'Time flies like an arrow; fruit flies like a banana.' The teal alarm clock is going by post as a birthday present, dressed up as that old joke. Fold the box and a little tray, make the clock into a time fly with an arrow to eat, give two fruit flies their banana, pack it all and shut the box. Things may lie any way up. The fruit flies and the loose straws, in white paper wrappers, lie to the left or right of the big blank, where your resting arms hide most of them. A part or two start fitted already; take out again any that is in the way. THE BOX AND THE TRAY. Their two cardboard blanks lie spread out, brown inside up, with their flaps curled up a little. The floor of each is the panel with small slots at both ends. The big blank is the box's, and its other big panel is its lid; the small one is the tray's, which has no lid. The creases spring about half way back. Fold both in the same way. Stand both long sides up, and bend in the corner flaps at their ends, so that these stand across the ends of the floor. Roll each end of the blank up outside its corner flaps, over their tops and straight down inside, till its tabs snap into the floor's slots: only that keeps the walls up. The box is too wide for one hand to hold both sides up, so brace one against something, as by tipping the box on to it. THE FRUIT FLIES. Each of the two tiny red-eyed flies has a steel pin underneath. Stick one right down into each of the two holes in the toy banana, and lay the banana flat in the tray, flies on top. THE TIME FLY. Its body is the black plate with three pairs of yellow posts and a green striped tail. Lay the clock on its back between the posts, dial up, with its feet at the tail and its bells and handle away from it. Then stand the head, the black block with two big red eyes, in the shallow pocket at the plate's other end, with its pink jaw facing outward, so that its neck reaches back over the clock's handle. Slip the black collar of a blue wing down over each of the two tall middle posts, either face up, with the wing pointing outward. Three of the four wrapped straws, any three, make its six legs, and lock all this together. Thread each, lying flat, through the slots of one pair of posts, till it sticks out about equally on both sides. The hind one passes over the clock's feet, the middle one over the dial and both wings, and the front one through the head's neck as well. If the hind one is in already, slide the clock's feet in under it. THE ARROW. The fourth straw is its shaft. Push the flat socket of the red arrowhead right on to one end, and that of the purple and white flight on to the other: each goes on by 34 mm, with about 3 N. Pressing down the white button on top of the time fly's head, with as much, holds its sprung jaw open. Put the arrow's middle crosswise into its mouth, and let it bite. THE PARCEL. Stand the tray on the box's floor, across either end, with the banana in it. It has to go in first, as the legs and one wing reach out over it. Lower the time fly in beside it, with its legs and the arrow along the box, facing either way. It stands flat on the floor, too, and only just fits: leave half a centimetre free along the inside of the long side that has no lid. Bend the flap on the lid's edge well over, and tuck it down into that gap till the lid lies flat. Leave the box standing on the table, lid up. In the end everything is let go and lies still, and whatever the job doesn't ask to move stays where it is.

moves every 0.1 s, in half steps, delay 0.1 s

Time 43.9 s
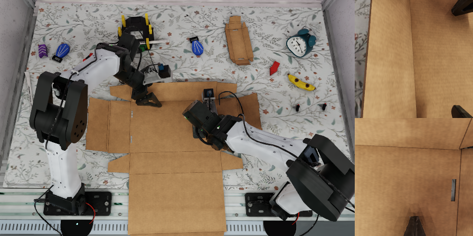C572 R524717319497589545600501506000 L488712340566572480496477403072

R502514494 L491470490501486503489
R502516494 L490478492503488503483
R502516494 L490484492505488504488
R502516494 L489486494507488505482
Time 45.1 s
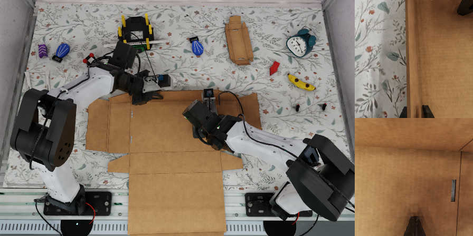C572 R524717319496589545600501506000 L489709340568573502498505400009

R503516493494500498500 L485502490488492504494
R505516491494500498500 L483504494492494505500
R505516491493500497500 L484504496492494503500
R505516491493500497500 L482504495492494503500
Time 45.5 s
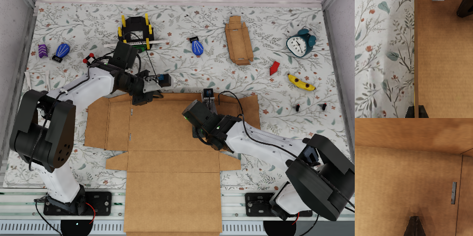C572 R524717320496589546600501506000 L489708339568574502499504400003

R505516491493500497500 L482504495492494503500
R505516491493500497500 L482504495490494505499
R505516491493500497500 L484504496490494505499
R505516491493500497500 L484504496490494505499
R505516491493500497500 L482504495490494505499
R505516491493500497500 L484504496490494505499
R505516491493500497500 L484504496490494505499
R505516491493500497500 L484504496490494505499
R505516491493500497500 L482504495490494505499
R505516491493500497500 L484504496490494505499
R505516491493500497500 L485504494490494503499
R505516491493500497500 L485504494490494505499
R505516491493500497500 L485504494490494505499
R505516491493500497500 L487504495490494503499
R502508494496500499500 L485504494490494503499
R500500500500500500500 L485504494490494503498
R511474493 L488504493490494505499
R523448485 L488504493490494503499
R534422479 L485504494492494503499
R537398482509494504500 L485486499502494505499
R541392483516488504500 L487470501513494505499
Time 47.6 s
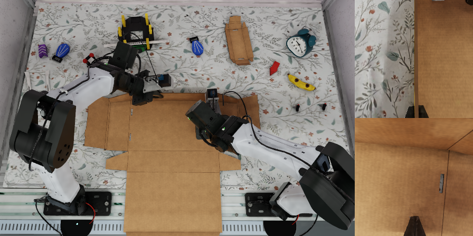C572 R526713317497589545600500506000 L489708339568574502499504400003

R531414491518482503500 L486452508524494505499
R526440495522478500500 L489438517533494504499
R515462499522476498500 L492430527537492503499
R509468505523476500500 L491432531540492502499
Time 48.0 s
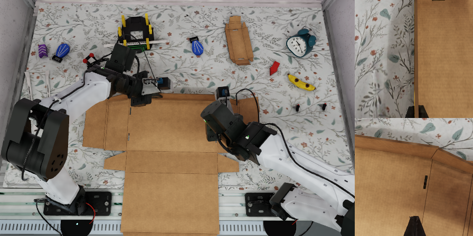C572 R531699315490584553599504513000 L488705338567574507497512401003

R498458516528476504500 L488436532540490502499
R491452522533478508500 L488436532542490503499
R487454523534478511500 L489434534542490501499
R486456525534478511500 L488434538544488502499
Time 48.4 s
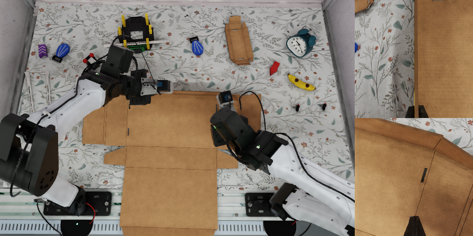C572 R534698314484579559597501525000 L489696338568571520495531405003

R483458528536480512500 L487436540544488502499
R477458528538480512500 L487436540545488500499
R469462527541482516500 L489434541546488498499
R465466530543484516500 L491432541546488498499
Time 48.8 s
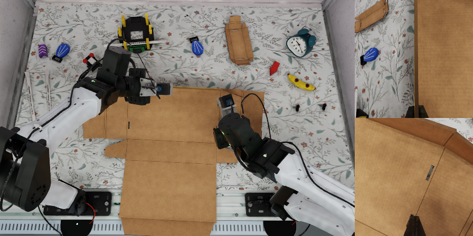C572 R534698315478573565595499533000 L488691340567567531495546411003

R460472532544490519500 L490430543548488497499
R453474534543496521500 L490428543548488497499
R453470534539500521500 L489436541543488495499
R458466533535502522500 L490440539538488495499
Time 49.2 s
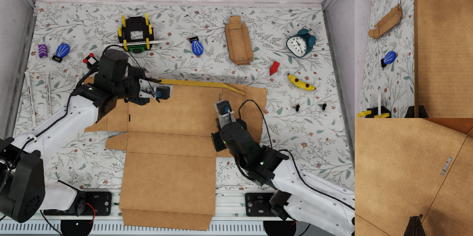C572 R531703316472562573592497538000 L488686342568560543494563423003

R463458535535504522500 L488446538534486496499
R466460532531504520500 L488446536532486495499
R469466527529504520500 L487448536529486496499
R469468525527504519500 L487448534529486496499
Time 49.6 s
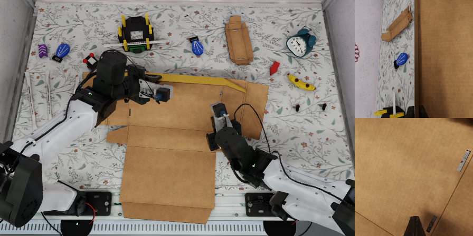C572 R528705318471554579593497537000 L489683344568554549493572431003

R470470523528504517500 L485450533529486496499
R469470525528504517500 L486450531530486494499
R470470523527504519500 L485450533530486494499
R470468523527504519500 L485448533530488494499
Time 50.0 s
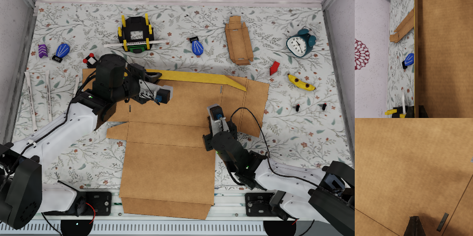C572 R526707319471549582593496535000 L489682344569550553493577437003

R470468523527504519500 L485448535530488494499
R468466522527504519500 L485448535531488492499
R473462520523502517500 L484452532526486493499
R479458516519502518500 L481452533528486494499
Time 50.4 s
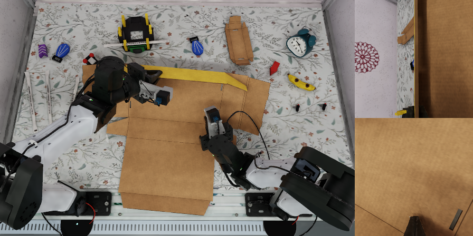C572 R524710321471542586594496533000 L489680346570543557493584446003

R484454515515500516500 L480450537533484493499
R485462511513500511500 L479452539533484493499
R488468510510500508500 L481452540537486493499
R488472508510500508500 L482452542541486492499
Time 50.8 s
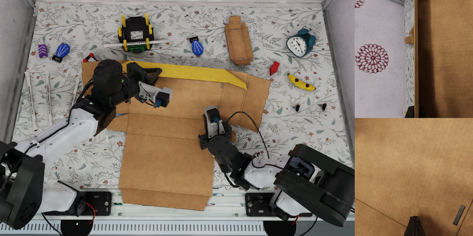C572 R523708322470538588594498533000 L489678347570536561493589455003

R488472508510500508500 L481458540533486493499
R488472508510500508500 L480464535522486493499
R488474508508500507500 L479466533515484493499
R489476507508500507500 L478470530509484493499
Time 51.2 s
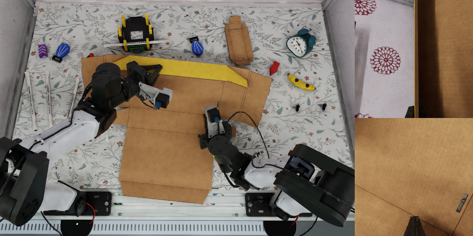C572 R523708322470537588595498533000 L489676348571529564493594466003

R489476507508500507500 L479476528507484494499
R489476507508500507500 L479478526505486493499
R489476507508498507500 L479478526505486493499
R487476506506498507500 L479478526505486493499
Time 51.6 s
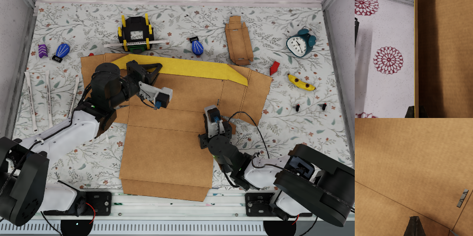C572 R523707322471537588595498532000 L489675348571527565494595468003

R489480507506498507500 L479478526505486493499
R490482505505498504500 L479480526503486493499
R490482505505498504500 L483482523502486494499
R490482505505498504500 L489484517502490494499
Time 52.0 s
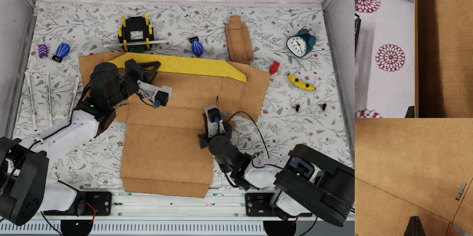C572 R523707322470536588595499532000 L488675350570526567495595469003

R490482505505498504500 L493486512500492494499
R490482505505498504500 L494486511500494496499
R490482505504500506500 L494488511500494496499
R490482505504500506500 L494488511500494496499
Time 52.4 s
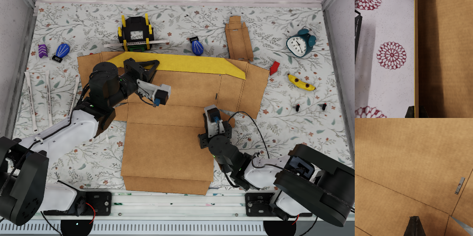C572 R523707322470536588595498533000 L487674351568525569495595470003

R490484505504500506500 L494488511500494496499
R492484505504500506500 L494488511500494496499
R492484505504500506500 L496488511500494496499
R493484506504500506500 L496488509500496496499
R493486506 L497488507500496496499
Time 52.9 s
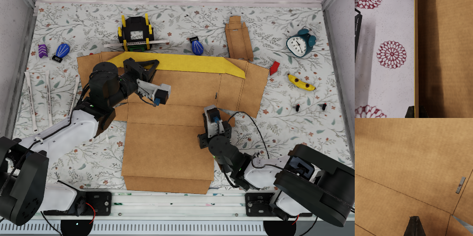C572 R522706322470535588594498533000 L487674351568525569496595470003

R493488506 L497488507
R494488504 L500488506
R494490504 L500488506
R494490504 L500490506
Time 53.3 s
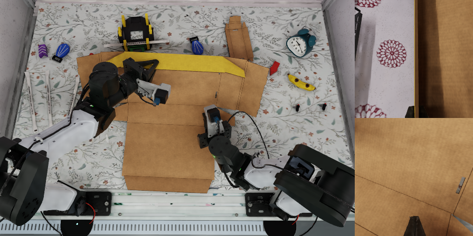C572 R522706322469535589594499533000 L487674351567525570496595470003

R494492504 L500488506
R494492504 L500488506
R494492504 L500488506
R494492504 L500490506
R496492505 L500490506
R496492505 L500490504
R496492505 L500488504
R494492504 L500490504
R495492502 L500490504
R495498519501504503500 L503490497506500496499
R495502536501506503500 L505490487510500497499
R492506548501508503500 L505492481514500497499
R495508554499510502500 L504498472516502497499
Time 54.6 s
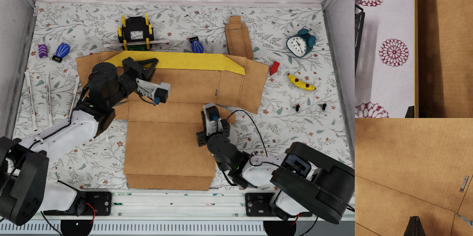C572 R521706325471534589595499531000 L486673351567523571498596471003

R494508551499508502500 L505494470520502499499
R492510550501506503500 L506494466520504499499
R492514548 L506494466519504501498
R494516545499502502500 L505494464517504500499
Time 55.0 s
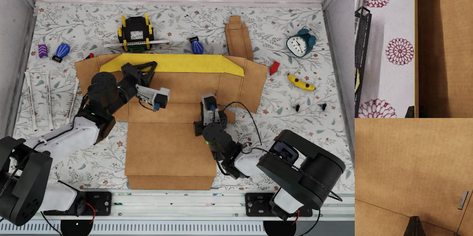C572 R521707332476533591597499526000 L486674349566517573499598479003

R493510542 L505496464517504500499
R490506539 L505498464517504500499
R491508535 L505500464517504500499
R492510538 L510500461517506500499
